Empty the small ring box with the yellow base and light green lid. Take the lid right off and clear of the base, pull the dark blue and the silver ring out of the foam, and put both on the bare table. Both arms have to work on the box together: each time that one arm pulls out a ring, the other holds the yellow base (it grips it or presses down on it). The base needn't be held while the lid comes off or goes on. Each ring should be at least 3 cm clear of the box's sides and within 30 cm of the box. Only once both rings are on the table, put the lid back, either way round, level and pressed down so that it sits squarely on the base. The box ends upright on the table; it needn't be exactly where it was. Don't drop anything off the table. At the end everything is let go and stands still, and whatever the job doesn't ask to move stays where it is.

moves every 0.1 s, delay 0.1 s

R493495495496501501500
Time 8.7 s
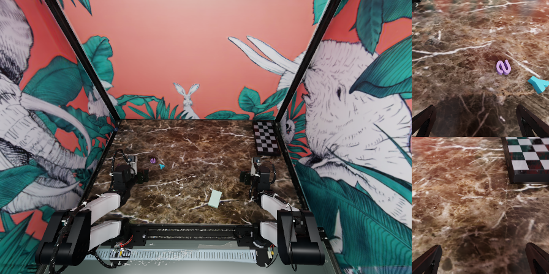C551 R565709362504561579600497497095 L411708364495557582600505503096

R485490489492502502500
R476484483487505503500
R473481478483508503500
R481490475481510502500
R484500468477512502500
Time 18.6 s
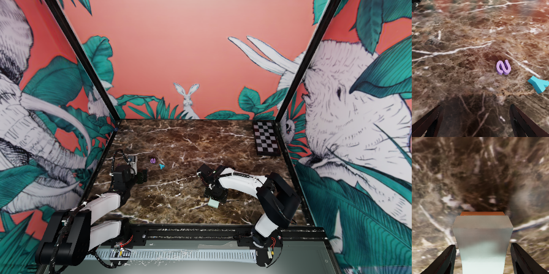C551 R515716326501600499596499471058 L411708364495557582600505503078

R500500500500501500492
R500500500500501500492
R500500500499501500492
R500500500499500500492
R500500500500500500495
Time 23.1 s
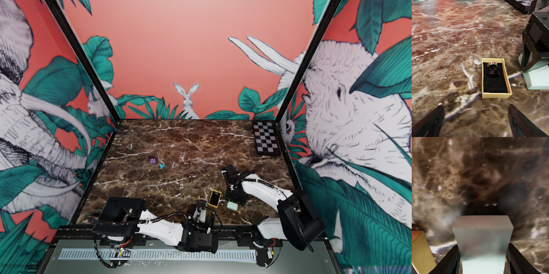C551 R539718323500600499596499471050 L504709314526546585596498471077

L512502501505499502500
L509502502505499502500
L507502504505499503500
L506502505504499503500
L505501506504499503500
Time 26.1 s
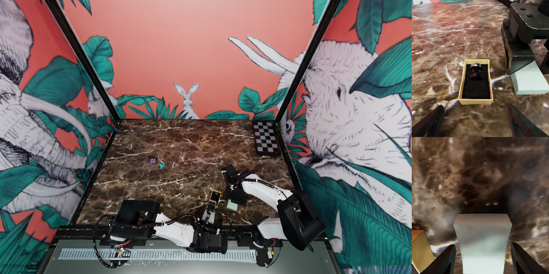C551 R538718323500600499596500471062 L512712315526543586596501471077

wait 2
R500492500 L502505507500501500500
R500484500 L503511514500502500500
R500471501 L505516518
R499460502 L505521517499503500500
R485467506 L506517508499504500500
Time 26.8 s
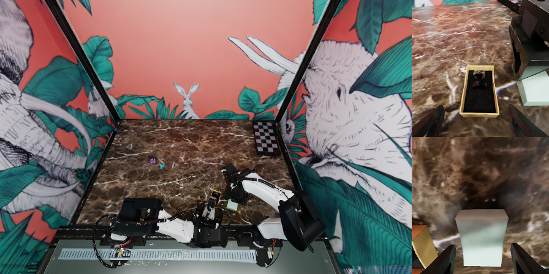C551 R537711325499600499596501471062 L512714322524541588596503472077

R473480506498500500500 L506511500498505499500
R474492503496501499500 L505506496497504498500
R472497505496502499500 L504506495497504498500
R474496506498503500500 L502507495497503499500
R472495507 L501507495497503499500
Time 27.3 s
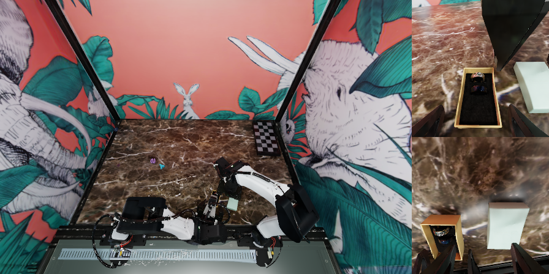C551 R528709327501600496596498472062 L513715323526541588596502471077

R475495507 L500507495497503500500
R479495506499503501500 L500507496497503500500
R486495504 L500507496497503500500
R488497503 L500507496497502499500
R489498501 L500507496497502499500
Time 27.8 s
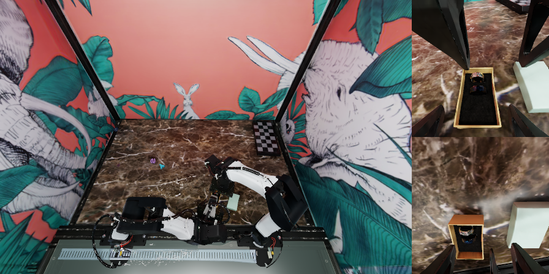C551 R522708330500600495596499471062 L513715323526541588595502470077

R487499502 L500507496497502499500
R486498503 L500507496497502499500
R486498504 L500507496497502499500
R486498504 L500507496497502499500
R488498504 L500506496497502499500
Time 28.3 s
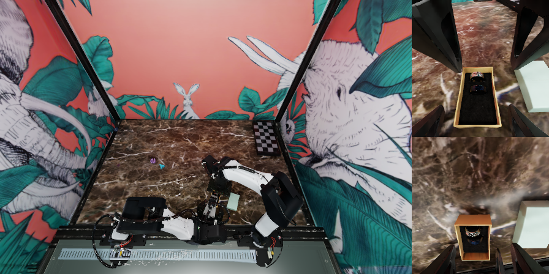C551 R519709330501600494596497471062 L513716322527541587595502470077

R491497503 L501504497
R493496503 L501502497
R493496502 L501501498
R493496502
R493496502
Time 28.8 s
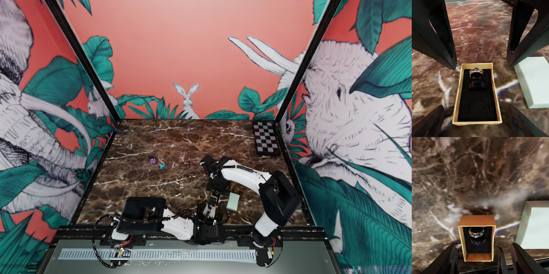C551 R518710330501600494596497471062 L513716322528543586595501469077

R493496502
R493496502
R495497502
R498499501
hold
hold
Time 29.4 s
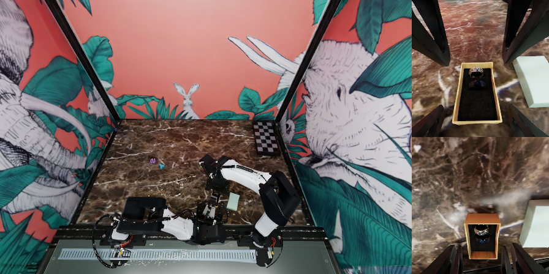C551 R517709331500600495595499470062 L513717322528543586595501468077

R500500500500500500495 L500499500500500500495
R499500500500500500495 L500499500500500500495
R500500500500500500492 L500499500500500500492
R500500500500500500492 L500500500500500500492
R500500500500500500492 L500499500500500500492
R500500500500500500492 L500499500500500500492
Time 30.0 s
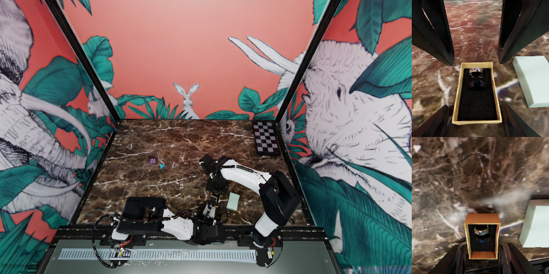C551 R517709331500600495595499470049 L513717322528543586595501468064

R500500500500500500492 L500499500500500500492
R500500500500500500492 L500499500500500500492
R500500500500500500492 L500499500500500500492
R500500500500500500492 L500499500500500500492
R500500500500500500492 L500499500500500500492
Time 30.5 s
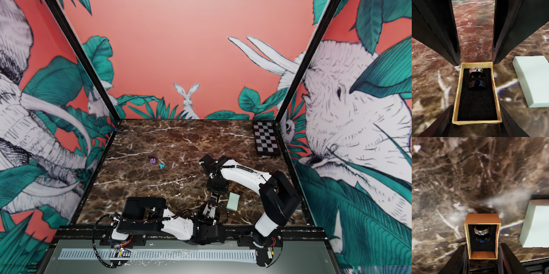C551 R517709331500600495595499470034 L513717322528543586595501468049

R500500500500500500492 L500499500500500500492
R500500500500500500494 L500499500500500500492
L500499500500500500495
L500499500500500500495
L500499500500500500506
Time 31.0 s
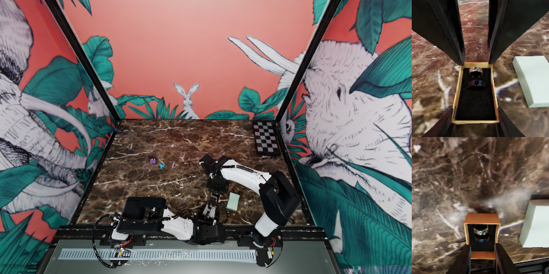C551 R517709331500600495595499470026 L513717322528543586595501468046

hold
R499503500 L500501501
R499506501 L500502500
R499509501 L500503500
R500508500 L500503500
R501507498 L500503500
R502505497 L500503500
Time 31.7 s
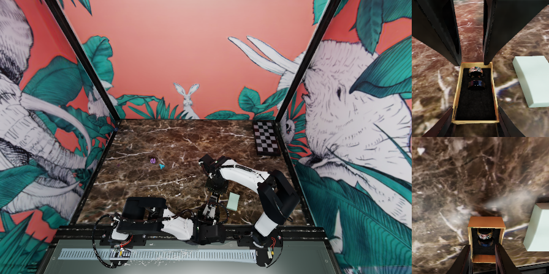C551 R516710332499600496595500470026 L513717322528543586595501468046

R503505496 L500503500
R504505495 L500503500
R504505495 L500503500
R504505495 L500503500
R504505495 L500503500
R504505495 L500503500
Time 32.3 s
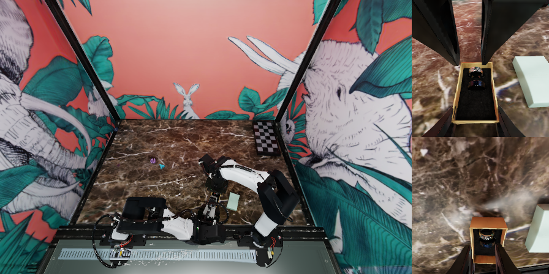C551 R515710332498600496595500470026 L513717322528543586595501468046

R504504496 L500503499
R503503497 L500503500
R501501499 L500503500
R501501499 L500503500
L500503500
L500503500
L500503500
L500503500
L500503500
L500503500
L500503500
L500503500
L500503500
